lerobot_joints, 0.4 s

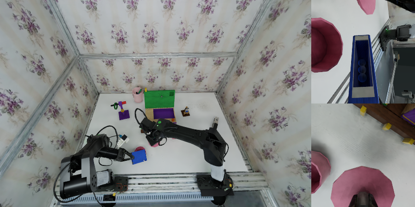R joints 59 113 93 -59 6 26, 226 47 105, 19 10 -98, 54 -84 2, 16. L joints 11 76 31 -74 59 43, 118 181 111, -8 -89 -45, -23 -42 88, 24. Camera -118 48 884, 64 -2 -77, -2 -100 0
{"right_j1.pos": 58.9, "right_j2.pos": 113.1, "right_j3.pos": 92.8, "right_j4.pos": -59.3, "right_j5.pos": 5.7, "right_j6.pos": 25.8, "right_grip.pos": 17, "left_j1.pos": 11.2, "left_j2.pos": 76.1, "left_j3.pos": 30.9, "left_j4.pos": -73.7, "left_j5.pos": 58.7, "left_j6.pos": 42.7, "left_grip.pos": 25}

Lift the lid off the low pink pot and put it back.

{"right_j1.pos": 58.9, "right_j2.pos": 113.1, "right_j3.pos": 92.8, "right_j4.pos": -59.3, "right_j5.pos": 5.7, "right_j6.pos": 25.8, "right_grip.pos": 0, "left_j1.pos": 11.4, "left_j2.pos": 77.5, "left_j3.pos": 30.2, "left_j4.pos": -73.3, "left_j5.pos": 59.6, "left_j6.pos": 41.6, "left_grip.pos": 0}
